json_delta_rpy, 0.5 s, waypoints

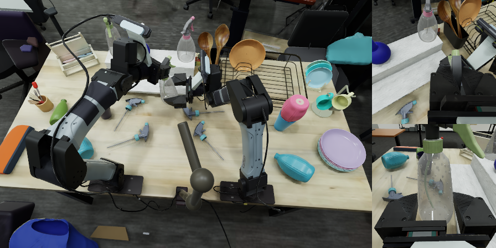R 374 89 125, -7 99 -9, 100 7 4, 70. L 380 89 271, 73 -49 -49, -53 -85 6, 16. Camera -186 -20 849, 49 2 -87, 7 -100 1

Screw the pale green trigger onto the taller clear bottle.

{"right": {"position": {"x": -1.4, "y": -1.1, "z": -6.7}, "rotation": {"roll": -0.6, "pitch": 0.8, "yaw": -1.8}, "grip": 0.32}, "left": {"position": {"x": 0.1, "y": -3.9, "z": 5.8}, "rotation": {"roll": 1.3, "pitch": 0.8, "yaw": 0.5}, "grip": 0.00}}
